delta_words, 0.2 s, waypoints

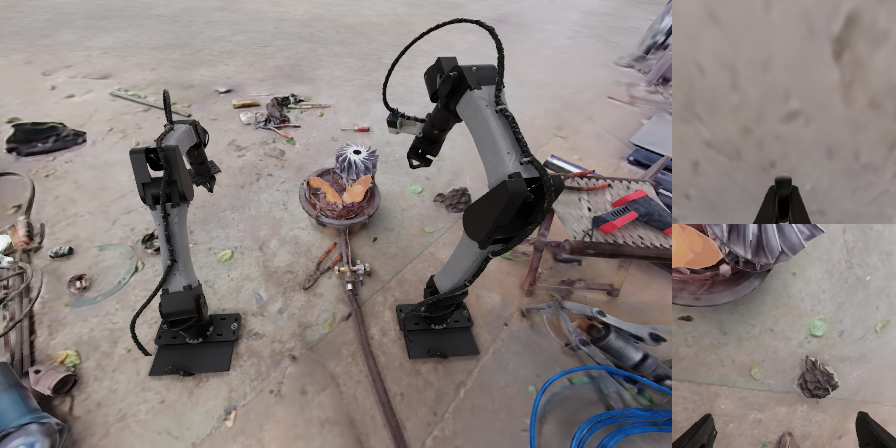R 240 405 608, -2 90 43, 44 -38 81, 88. L -435 654 717, -8 99 9, 74 0 67, 9. Camera 715, 3 76 65, 100 -3 0

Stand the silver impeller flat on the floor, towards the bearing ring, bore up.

R left 35 down 10 away 15 tipnear 1 ccw 14 tipright 3 open 1 L down 3 near 1 tipaway 0 close 7
